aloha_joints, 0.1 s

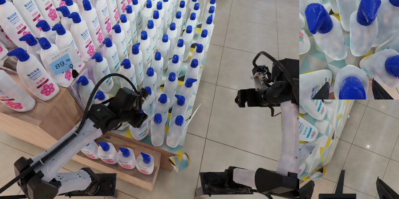R joints -13 76 98 -85 -5 -12, 267 -353 303, 46 -1 -89, 1 -100 2, 92. L joints -41 74 69 -48 0 0, 260 84 220, 47 -41 -78, -66 -76 0, 62. Camera -104 33 895, 54 1 -84, -1 -100 -2
[-0.718, 1.285, 1.211, -0.829, 0.005, 0.000, 0.67, -0.220, 1.333, 1.716, -1.491, -0.081, -0.212, 1.00]

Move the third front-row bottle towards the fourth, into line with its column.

[-0.719, 1.283, 1.200, -0.822, 0.007, -0.002, 0.68, -0.220, 1.333, 1.716, -1.491, -0.081, -0.212, 1.00]
